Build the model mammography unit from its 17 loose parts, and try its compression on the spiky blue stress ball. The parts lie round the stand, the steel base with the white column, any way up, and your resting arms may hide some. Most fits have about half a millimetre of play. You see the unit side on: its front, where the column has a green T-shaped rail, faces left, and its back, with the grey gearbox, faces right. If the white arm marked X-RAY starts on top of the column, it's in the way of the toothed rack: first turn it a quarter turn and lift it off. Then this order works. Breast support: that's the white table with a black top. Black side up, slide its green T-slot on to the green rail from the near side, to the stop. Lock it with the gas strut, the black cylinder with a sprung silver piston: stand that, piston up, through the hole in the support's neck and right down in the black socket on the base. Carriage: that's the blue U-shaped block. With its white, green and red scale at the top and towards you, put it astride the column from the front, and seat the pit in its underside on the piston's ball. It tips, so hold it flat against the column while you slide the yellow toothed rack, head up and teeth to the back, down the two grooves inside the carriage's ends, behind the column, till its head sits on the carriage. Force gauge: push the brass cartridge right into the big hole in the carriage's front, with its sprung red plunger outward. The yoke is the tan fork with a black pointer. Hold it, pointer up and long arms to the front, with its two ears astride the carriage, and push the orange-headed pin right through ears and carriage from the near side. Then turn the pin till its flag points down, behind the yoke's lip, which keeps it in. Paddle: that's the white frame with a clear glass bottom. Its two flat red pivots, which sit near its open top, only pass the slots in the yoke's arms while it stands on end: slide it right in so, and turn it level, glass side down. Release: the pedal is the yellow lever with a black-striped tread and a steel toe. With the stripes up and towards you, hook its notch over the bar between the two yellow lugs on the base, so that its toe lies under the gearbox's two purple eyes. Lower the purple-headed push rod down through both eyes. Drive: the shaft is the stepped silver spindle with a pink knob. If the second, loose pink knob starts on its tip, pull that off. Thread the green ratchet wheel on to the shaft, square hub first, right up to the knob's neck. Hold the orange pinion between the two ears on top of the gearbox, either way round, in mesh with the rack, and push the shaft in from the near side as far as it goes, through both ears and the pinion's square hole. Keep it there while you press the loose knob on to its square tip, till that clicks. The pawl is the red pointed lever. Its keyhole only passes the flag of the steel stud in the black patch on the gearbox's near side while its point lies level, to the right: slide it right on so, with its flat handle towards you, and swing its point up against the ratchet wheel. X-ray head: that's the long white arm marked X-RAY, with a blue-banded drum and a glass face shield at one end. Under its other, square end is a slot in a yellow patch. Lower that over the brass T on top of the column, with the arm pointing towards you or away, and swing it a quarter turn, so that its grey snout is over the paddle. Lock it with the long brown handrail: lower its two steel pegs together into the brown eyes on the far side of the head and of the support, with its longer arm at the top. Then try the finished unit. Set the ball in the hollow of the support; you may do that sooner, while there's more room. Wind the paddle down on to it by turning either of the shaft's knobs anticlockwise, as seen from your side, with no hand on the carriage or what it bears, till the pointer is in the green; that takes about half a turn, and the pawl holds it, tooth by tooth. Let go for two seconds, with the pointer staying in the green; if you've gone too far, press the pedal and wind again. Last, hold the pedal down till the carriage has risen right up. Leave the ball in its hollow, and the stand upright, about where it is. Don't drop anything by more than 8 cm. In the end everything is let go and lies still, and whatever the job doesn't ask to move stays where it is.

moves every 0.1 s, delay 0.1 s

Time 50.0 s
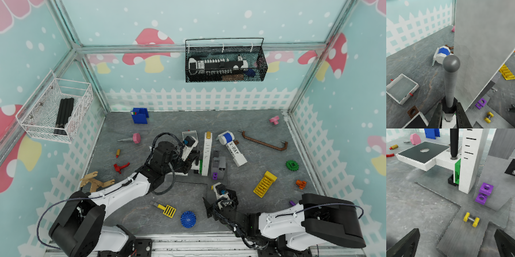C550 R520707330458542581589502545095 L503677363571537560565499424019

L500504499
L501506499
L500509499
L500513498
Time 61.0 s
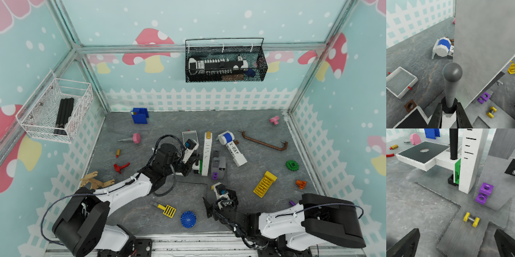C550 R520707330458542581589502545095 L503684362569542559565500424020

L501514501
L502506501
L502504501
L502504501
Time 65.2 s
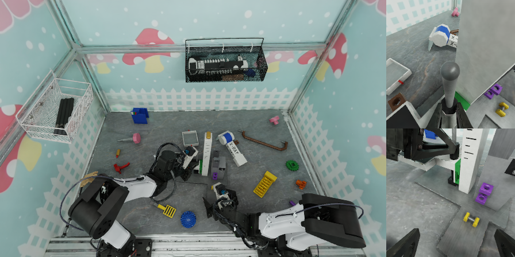C550 R520707330458542581589502545095 L503696363571541556562498422020

L501508493497495503500
L499508495497495503500
L498508495497497503500
L498508495497498503500
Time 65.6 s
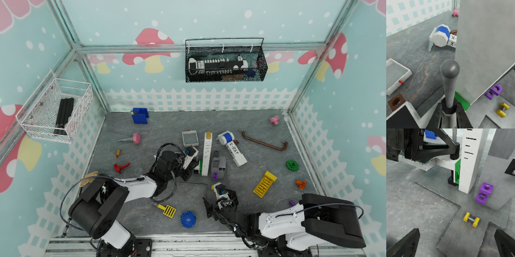C550 R520707330458542581589502545095 L503696363570541558564499423020

L498508495497499503500
L498508495497499502500
L498508495497499503500
L498508494497499503500
L498508495497499503500
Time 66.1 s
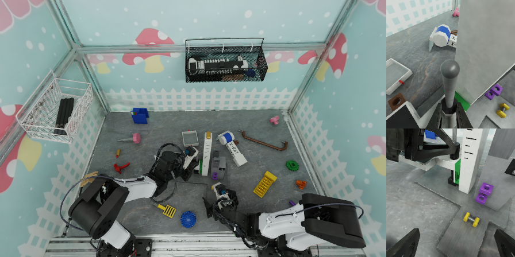C550 R520707330458542581589502545095 L503696363570541559565499424020

L498508495497499502500
L498508496497500502500
L498508496497500502500
L498508496497501502500
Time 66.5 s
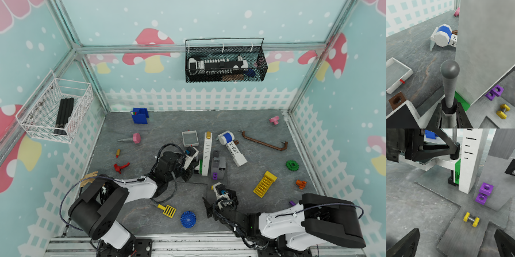C550 R520707330458542581589502545095 L503696363569542560566500425020

L498508496497501502500
L499504497498501501490
L500501499499500500490
L500500499500500500514
L500500499500500500509
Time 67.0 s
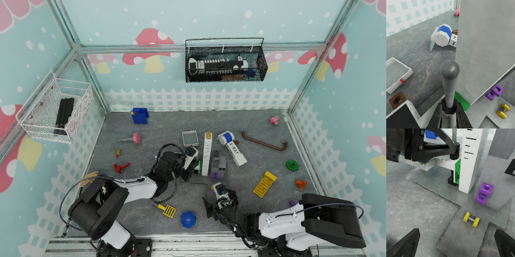C550 R520707330458542581589502545095 L503696363568542560566500425021

L501500499500500500505
L503487507504500497500
L504487506504500497500
L504487506504500497500
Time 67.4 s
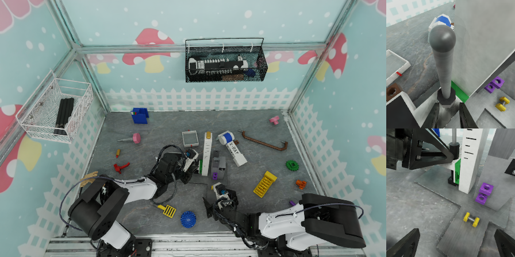C550 R520707330458542581589502545095 L502700361567546558566499425028

L504488506504500497500
L504488506504500497500
L503488506504500497500
L503488505504500497500
L504488505504500497500
L503489505503500497500
L503490504503500497500
L502493503
L500497501
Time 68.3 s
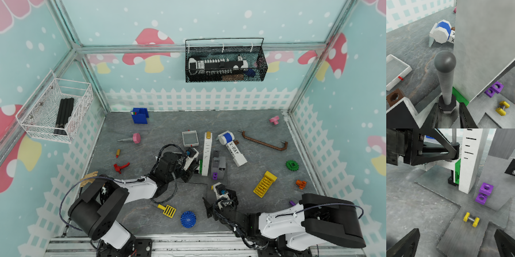C550 R520707330458542581589502545095 L503697362568543559566499425028

hold
hold
hold
hold
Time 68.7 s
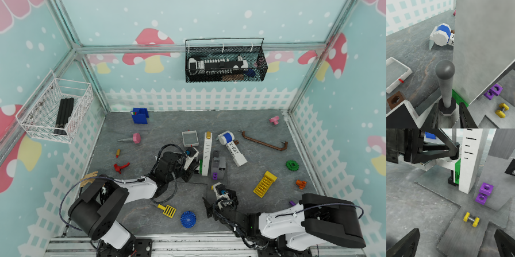C550 R520707330458542581589502545095 L503696363569542559565499424028

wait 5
R512500506493505501482 L488494492
R523500511487509503482 L477487485
R520499510488508503491 L479488485
R520501508486508503500 L472493497499497502500
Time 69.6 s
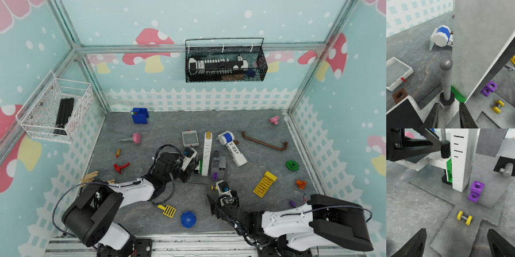C550 R525706333462545581591505540077 L500693361569540560566499425028

R521507505483507501500 L467504506496495505500
R522506505484507501500 L465510508494494506500
R522504505484508501500 L466508513494494505540
R520506503484507501500 L470506518494494504540
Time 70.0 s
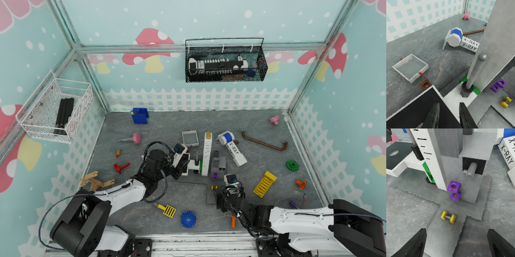C550 R531706336468554578594512531077 L491690363565541564571498429037

R522506504484508501500 L468505526494493504540
R516505502487505501500 L478503521496495504527
R515503502487505502500 L478506520496495504518
R516502503486505502500 L476507521495494504505
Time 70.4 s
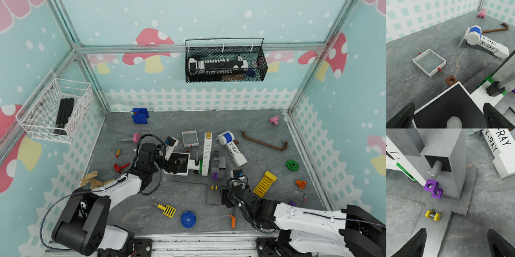C550 R538707338474564572597516521077 L481690371558545568577497436092

R520500506486507503500 L469507528494492504500
R513499503489505503500 L476504522495494504500
R513501502488504503500 L477505521495494504500
R514501503487505503500 L475506522495494504500
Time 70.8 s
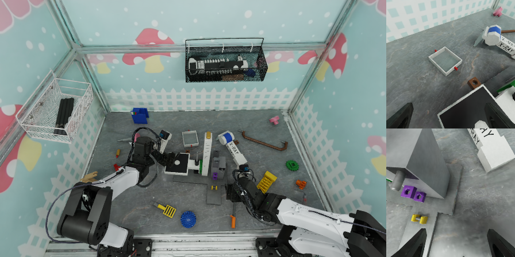C550 R544708340478571567598519511077 L473691379551548571582497443094

R518498506486507503500 L468507529494492504500
R512497503489504503500 L474507522495493503500
R512500502488503502500 L476506521495494503500
R515502502486504502500 L474507522494493504500
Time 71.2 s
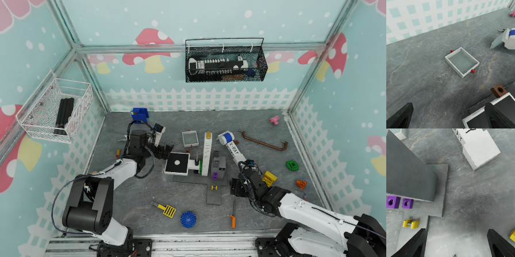C550 R550707343482578560597523501077 L465691388544551574587496450094

R519501505485506502500 L467506529494491504500
R512500502489503502500 L474506522495493504500
R512501500488502502500 L473508521494492504500
R515502500487503502500 L471509522493491504500
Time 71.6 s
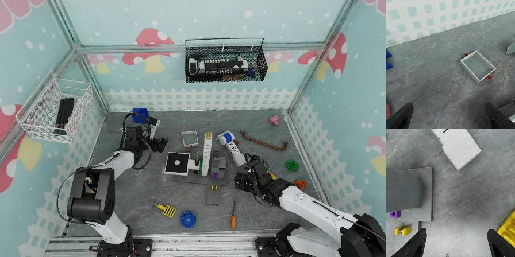C550 R556708345485584552597524490077 L457691396538553575590496457094

R519500504485505503500 L464509528493489504500
R513499502489503502500 L470508521494491504500
R512500500488503503500 L470509519493491504500
R514501500487503503500 L470510521492490504500
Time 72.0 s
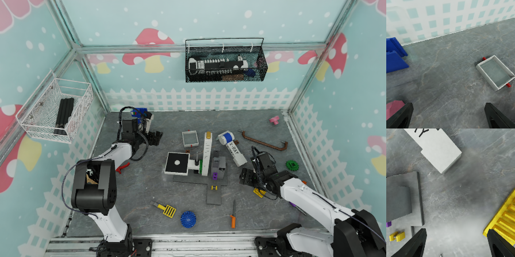C550 R562708347486589544595524480077 L449691404531556577594496465094

R519501503485506503500 L464510528492488504500
R513500501488503502500 L470511520493490503500
R513500499488503502500 L469512518492490503500
R515500498487504503500 L469512520492490503500
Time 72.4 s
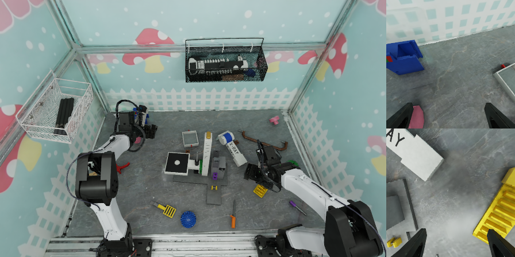C550 R567708349488593535593523471077 L441691413523559577596498473094

R520500502485506503500 L464509527492488503500
R514500500488504503500 L470510519493490502500
R513500499487504503500 L470512517492489502500
R515500498486504503500 L468513518491489502500
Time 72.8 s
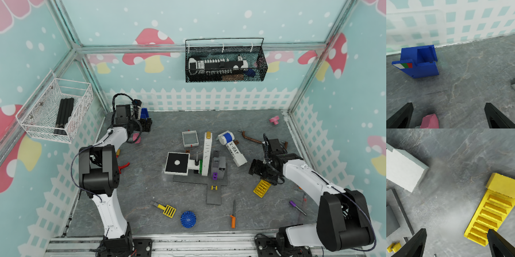C550 R573709352489596526590521462077 L433690421515561577598498482094

R520500501485506503500 L464512526491488503500
R514500498488504503500 L470512517491490502500
R515500497486505504500 L474521516491491502500
R518500497483506504500 L479529518491492502500
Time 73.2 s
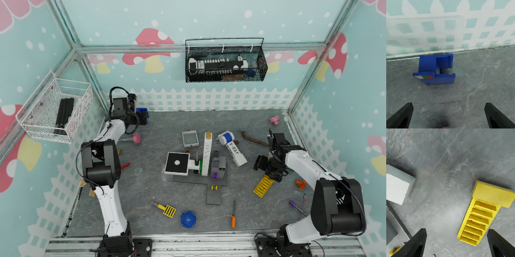C550 R579709354489598516587517453077 L425690430508563577600499490094

R520500500483507504500 L481531521492493502500
R521500498482508504500 L485527511493494501500
R519500494482507505500 L488519500493495501500
R518499494482507505500 L491510496495496501500
